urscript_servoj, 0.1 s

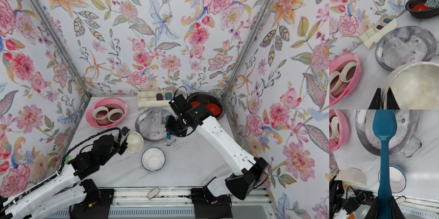R joints 36 82 91 -73 -11 55, 241 -89 265, 24 41 -88, -22 -86 -46, 19. L joints -45 46 34 -16 -21 14, 249 137 212, 83 -34 -44, -51 -77 -38, 9. Camera -125 -64 872, 64 0 -77, -1 -100 0
servoj([0.6203, 1.4315, 1.5848, -1.2683, -0.1981, 0.9576]) # right
rq_move(203) # right
servoj([-0.7925, 0.8040, 0.5967, -0.2857, -0.3617, 0.2389]) # left
rq_move(230) # left

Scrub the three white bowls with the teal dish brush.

rq_move(255) # right
servoj([-0.8149, 0.7872, 0.6510, -0.5639, -0.4082, -0.0640]) # left
rq_move(255) # left
